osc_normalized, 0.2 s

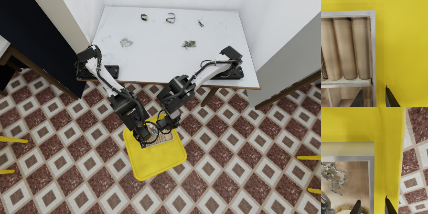R -187 -77 -378, -10 -4 -99, 26 -97 1, 26. L -238 127 -380, -15 -3 -99, -27 96 1, 26. Camera -414 7 539, 39 -1 -92, 0 -100 1

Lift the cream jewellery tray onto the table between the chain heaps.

[-0.006, 0.015, -0.005, 0.005, -0.001, -0.001, 0.76, -0.001, -0.004, 0.000, 0.005, 0.001, 0.000, 0.76]
